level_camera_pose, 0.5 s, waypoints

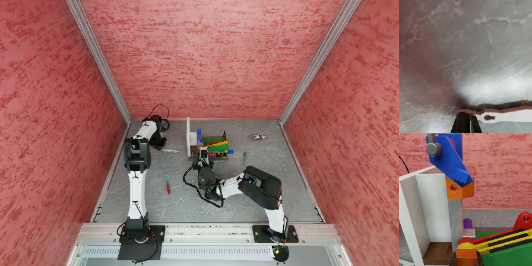R 21 721 478, -6 -3 100, 100 1 6, 17. L -249 872 596, -1 100 0, 98 1 -20, 11. Camera 892, 1 77 64, 100 -1 0
R505680369494497600600501506017 L438718399499600500598501480011

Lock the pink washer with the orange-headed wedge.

R505680369494497600600501506000 L438717398499600499598501481000
